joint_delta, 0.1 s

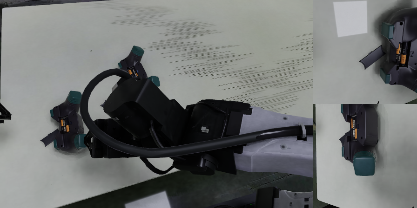R joints 54 81 52 -22 1 58, 223 -8 132, 38 50 -77, 5 -85 -53, 72. L joints -10 99 76 -62 23 -12, 318 189 120, 3 -40 -92, 2 -92 40, 13. Camera 56 -9 562, 46 -24 -86, -25 -96 14

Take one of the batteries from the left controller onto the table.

R513531499532512518500 L491515499511519487499
